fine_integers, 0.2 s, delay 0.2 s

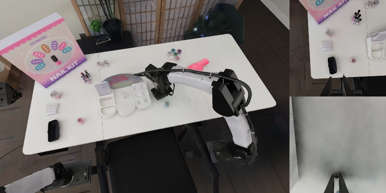R 331 -97 13, -1 -1 -100, 35 -94 1, 6. L 275 449 311, 45 1 -89, -1 -100 -1, 15. Camera 14 39 724, 43 -6 -90, -14 -99 0
33097,-9699,1328,30828,5539,-153,625,27503,44865,31105,-30497,152,-7213,1543

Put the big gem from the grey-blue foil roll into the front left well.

33318,-9576,3081,30840,5542,-157,278,27499,44856,31103,-30498,152,-7212,1522
